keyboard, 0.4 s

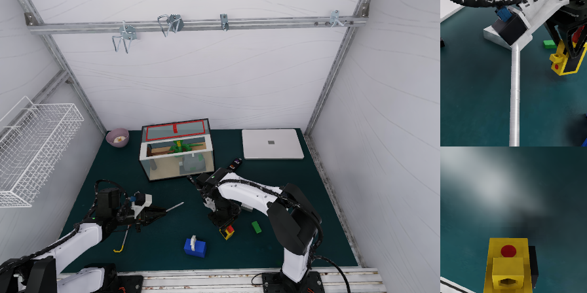R 6 780 302, 6 98 -21, 77 9 63, 26. L -225 731 338, 93 26 25, 26 -1 -97, 16. Camera 856, -1 74 67, 100 2 0

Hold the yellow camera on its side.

R> d3 f9 s3 k1 e2 l2 x26 L> a1 x16
